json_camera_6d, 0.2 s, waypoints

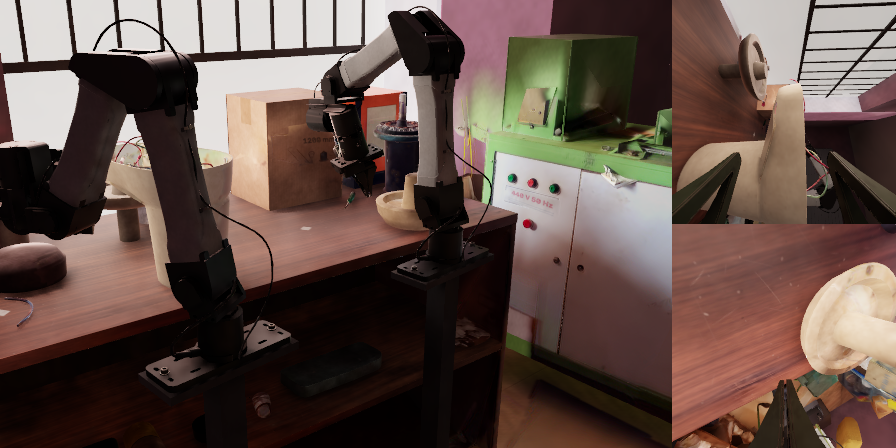R 68 -71 1460, 29 86 43, 89 -41 22, 4. L -416 -69 1127, 16 -30 94, 1 -95 -31, 91. Camera 488, 0 -95 -32
{"right": {"position": [0.068, -0.071, 1.460], "rotation": [-0.360, -0.315, 0.878, 0.887, -0.408, 0.218], "gripper": 0.004}, "left": {"position": [-0.416, -0.069, 1.127], "rotation": [-0.987, -0.062, 0.150, 0.013, -0.952, -0.307], "gripper": 0.091}}

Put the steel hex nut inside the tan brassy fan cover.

{"right": {"position": [0.098, -0.089, 1.472], "rotation": [-0.380, -0.359, 0.852, 0.868, -0.457, 0.194], "gripper": 0.000}, "left": {"position": [-0.416, -0.069, 1.127], "rotation": [-0.987, -0.063, 0.151, 0.014, -0.952, -0.307], "gripper": 0.092}}
